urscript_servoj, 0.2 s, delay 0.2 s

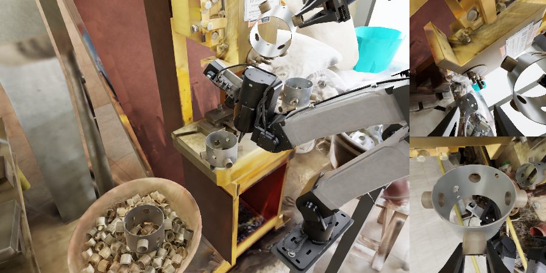R joints 22 69 96 -60 -30 77, 249 5 422, 48 74 -47, -33 -34 -88, 25. L joints 14 60 24 49 58 -66, 308 123 293, 71 -69 10, -45 -34 82, 43. Camera -134 585 568, 66 -47 -59, -61 -79 -5
servoj([0.3784, 1.2079, 1.6835, -1.0437, -0.5200, 1.3399]) # right
rq_move(185) # right
servoj([0.2387, 1.0527, 0.4168, 0.8529, 1.0089, -1.1569]) # left
rq_move(136) # left

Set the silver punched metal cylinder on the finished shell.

rq_move(255) # right
servoj([0.1841, 1.1149, 0.3586, 1.3298, 0.9269, -1.5012]) # left
rq_move(132) # left
